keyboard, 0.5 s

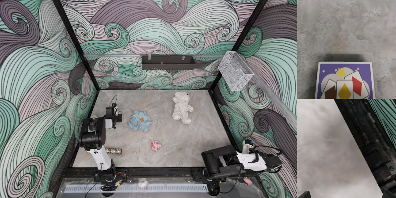R 563 806 216, 21 85 48, 90 2 -44, 78. L -261 867 546, -1 71 70, 100 0 2, 56. Camera 881, 0 76 64, 100 0 0

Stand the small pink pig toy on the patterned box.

R> d14 f1 s50 k4 e3 j1 x5 L> x7
